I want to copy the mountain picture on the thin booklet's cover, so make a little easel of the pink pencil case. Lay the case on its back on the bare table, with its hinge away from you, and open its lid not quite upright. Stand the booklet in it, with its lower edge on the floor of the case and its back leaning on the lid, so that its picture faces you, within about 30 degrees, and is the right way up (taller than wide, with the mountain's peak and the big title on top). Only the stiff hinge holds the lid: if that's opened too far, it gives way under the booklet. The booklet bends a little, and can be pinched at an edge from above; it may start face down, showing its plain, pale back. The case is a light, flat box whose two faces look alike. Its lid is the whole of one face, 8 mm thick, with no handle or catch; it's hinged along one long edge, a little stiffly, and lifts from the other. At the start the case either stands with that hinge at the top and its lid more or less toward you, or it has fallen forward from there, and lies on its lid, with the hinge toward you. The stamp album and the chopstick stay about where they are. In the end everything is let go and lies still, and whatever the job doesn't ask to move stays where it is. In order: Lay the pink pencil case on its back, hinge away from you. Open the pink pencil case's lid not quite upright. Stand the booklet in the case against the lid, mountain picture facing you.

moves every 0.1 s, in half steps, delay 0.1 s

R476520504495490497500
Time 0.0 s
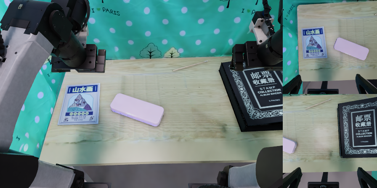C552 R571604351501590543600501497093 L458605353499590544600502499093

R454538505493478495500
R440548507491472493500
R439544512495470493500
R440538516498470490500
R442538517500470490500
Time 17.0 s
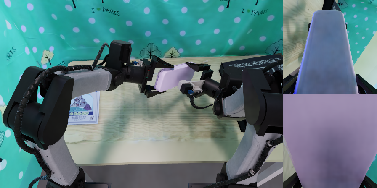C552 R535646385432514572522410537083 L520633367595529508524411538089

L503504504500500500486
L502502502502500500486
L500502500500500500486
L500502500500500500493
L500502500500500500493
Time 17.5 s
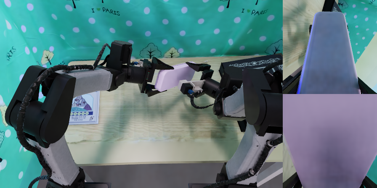C552 R535646385433514573522410537082 L520633368595529508524411538081

L500502500500500500493
hold
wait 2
R500500498500500500514
R500500500500500500512
R500500498500500500509
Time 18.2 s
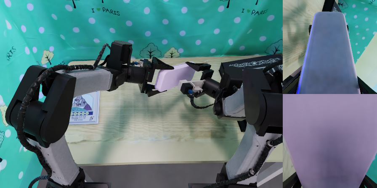C552 R535646385433513573522409537088 L521634368595529508524411538082

L500496498
L499496496
L499496496
R521498478 L499496496
R540496457 L500496498
R543496451 L499496496
R544498444493500495500
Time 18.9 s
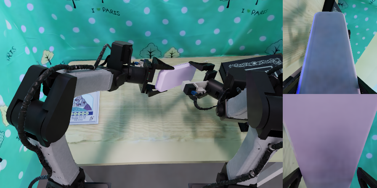C552 R539644382434513574523410536092 L521634368595529508524410537082

R540504445486500490500 L496500499
R533518442469504485500 L495508497514508502490
R524536446454506481500 L495514493529516504490
R517554451440508479500 L494522491541522504490
R521560456434512478500 L496528488547528503490
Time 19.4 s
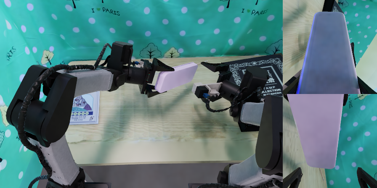C552 R546638374438521576516409539092 L521635367595530507527409531082

R527566455430516477500 L496532486549532502490
R528568449430518477500 L494534487549532502490
R528566445429518475500 L492528489551532502490
R527560441431518474500 L493522491553534500490
R527552441433516472500 L495520493555534499490
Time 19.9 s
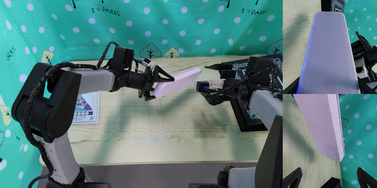C552 R553641369453555569510426566092 L520642364594534500534406497082

R523548438433514472500 L495520493555534499490
R520544436433514472500 L494522491553534500490
R522546436433514472500 L492524489553534500490
R524550433431516474500 L492524489553534500490
R526550433431516474500 L492524489550534498490
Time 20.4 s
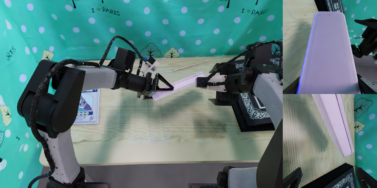C552 R556641364469578555506445583092 L519647363592538494534412465082

R528544431431518474500 L493524491550534498490
R528538431431516474500 L493524493551534500490
R528534431431518474500 L493526491551534500490
R527534429431518472500 L493526493551532500490
R527530427433516472500 L493530493551532502490
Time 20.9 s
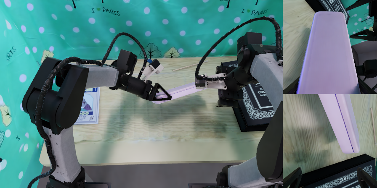C552 R562644358489596526510475596092 L518652360590542488524430432082

R527528425433516472500 L493532493549530502490
R520522436446512480500 L495532493549532502490
R512518446462506488500 L495532493549532502490
R505514455473502494500 L494532491549532502490
R500512464477500497500 L494532491549532502490
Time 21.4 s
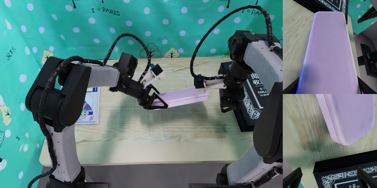C552 R565646353500600507516493598092 L516657359587548488514452413082

R499510470481498497500 L496534488549532502490
R498510472482498499500 L497538482547532505490
R497510478486498498500 L497544478543532505490
R498508484490498500500 L497546478543530505490
R499504492494498501500 L498548484537526502490
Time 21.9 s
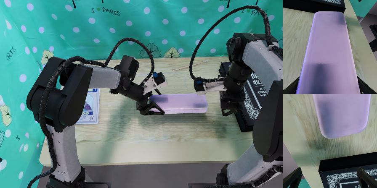C552 R565647350502600500516499599092 L515661358583554489498482402082

R499500496 L498550488529520502490
L500544490518516501490
L501540492510512500490
L503534491504508499490
L502532489
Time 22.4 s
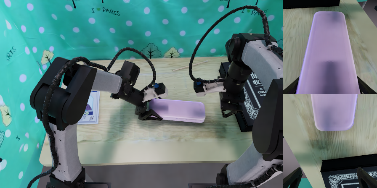C552 R565648349502600498516502599092 L515668358581558490489498401082

L502532488
L502532488496504499490
L502532488496504499490
L502530488496504499490
L502524486494504499490
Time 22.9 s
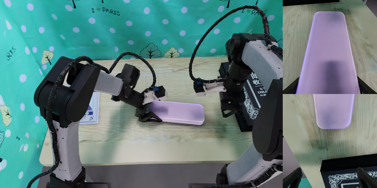C552 R565647349502600498516502599092 L515672358581558491489500401082

L502518488494504499490
L502514488493504497490
L502512488493504497490
L502512488493502497490
L502510486493502497490
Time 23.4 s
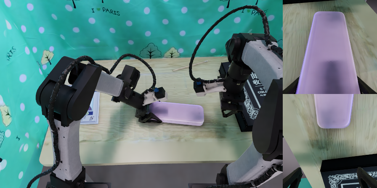C552 R565647349502600498515502599092 L515673358581558491489500401082

L502508486493502497490
L502506488494502499490
L502504489494502499490
L500504490
L501504492
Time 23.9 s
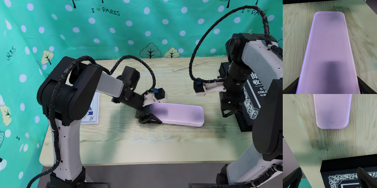C552 R565647349501600498515502599092 L515674357582557490488500401082

L501504492
L499506494
L499506494
L497506496
L497506496
L497504496
L498504498
L498504498
L498504498
L498504498
L498504498
L498504498
L498504498
L498504498
L498504498498500502514
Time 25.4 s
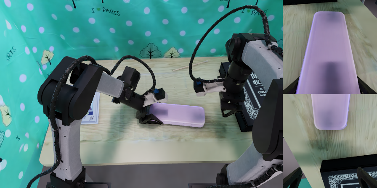C552 R565647349501600498515501599092 L515673357582556489487499401082

L498504498498500502512
L498502500500500502508
L497502507
L497502507
L497502507
L491490507
